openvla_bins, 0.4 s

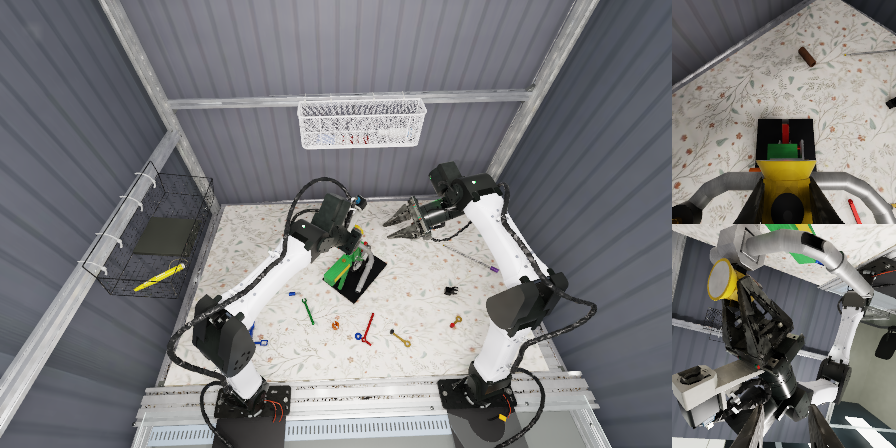R 135 16 706, -90 37 22, 25 88 -41, 32. L 51 30 808, 46 1 89, 77 50 -41, 28. Camera 898, -1 -64 -77

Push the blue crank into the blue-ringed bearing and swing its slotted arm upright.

128 128 128 128 128 128 87 127 128 126 124 128 128 149
